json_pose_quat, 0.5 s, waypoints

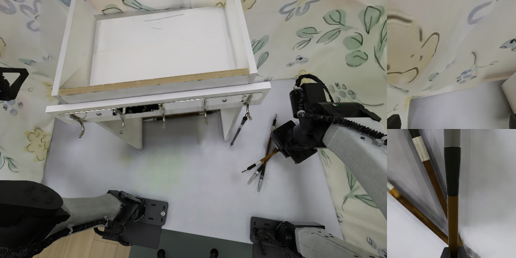R 244 -200 61, 0 -1 -100, -78 -62 1, 7. L 276 504 307, 83 1 -55, 1 -100 0, 94. Camera 89 12 614, 31 12 -94, 15 -99 -7
{"right": {"position": [0.244, -0.200, 0.061], "rotation": [0.006, 0.901, -0.434, 0.004], "gripper": 0.007}, "left": {"position": [0.276, 0.504, 0.307], "rotation": [0.004, -0.881, -0.003, -0.473], "gripper": 0.094}}

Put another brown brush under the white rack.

{"right": {"position": [0.239, -0.200, 0.072], "rotation": [0.005, 0.899, -0.438, 0.004], "gripper": 0.000}}
